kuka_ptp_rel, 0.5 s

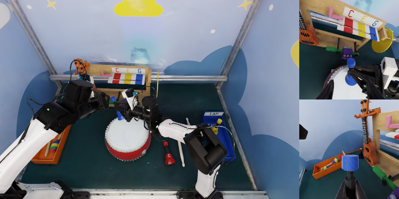R joints 39 104 63 36 -29 11, 363 87 245, 38 92 -8, 89 -38 -24, 15. L joints -33 74 85 -49 -13 -37, 325 134 341, 77 -23 -59, -1 -94 35, 52. Camera -130 -60 893, 64 -1 -77, 0 -100 1

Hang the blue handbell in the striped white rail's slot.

R: PTP_REL {A1 0.89, A2 1.31, A3 0.82, A4 0.08, A5 0.29, A6 -0.29}
R: GRIP(0.0)
L: GRIP(51.6)
